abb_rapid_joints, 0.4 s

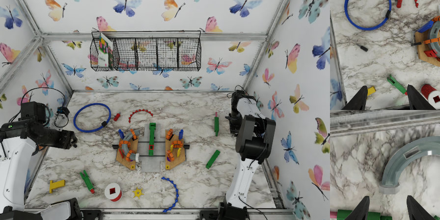R joints -13 125 99 -62 14 83, 406 -433 60, 0 -23 -97, -99 11 -2, 58. L joints 13 67 72 -71 10 21, 249 335 234, 42 -7 -91, -17 -98 0, 60. Camera -122 -60 883, 63 0 -78, 0 -100 0
T_ROB_R: MoveAbsJ [-12.7,124.6,99.0,-62.0,13.8,83.2], vmax, fine, tool0;
T_ROB_R: g_MoveTo 58.1;
T_ROB_L: MoveAbsJ [13.3,67.5,71.7,-71.2,10.4,21.4], vmax, fine, tool0;
T_ROB_L: g_MoveTo 59.7;

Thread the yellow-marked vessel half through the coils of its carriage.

T_ROB_R: MoveAbsJ [-12.7,124.4,96.8,-59.9,14.1,82.3], vmax, fine, tool0;
T_ROB_R: g_MoveTo 58.8;
T_ROB_L: g_MoveTo 60.4;
